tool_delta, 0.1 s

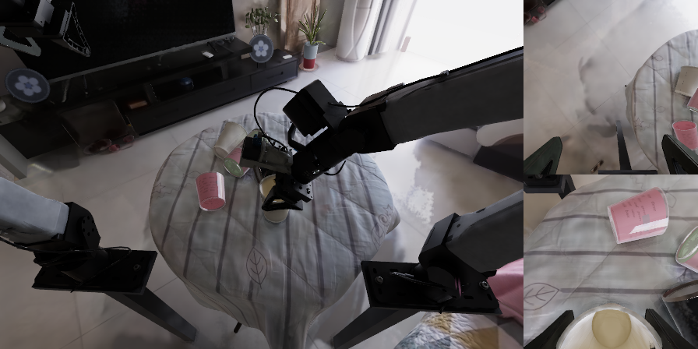R 2 389 299, -65 76 3, 4 0 100, 66. L -367 157 453, 2 88 48, 100 1 -6, 92. Camera 468, -2 74 67, 100 3 0

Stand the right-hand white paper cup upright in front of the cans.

R489498506499497503499 L500500500
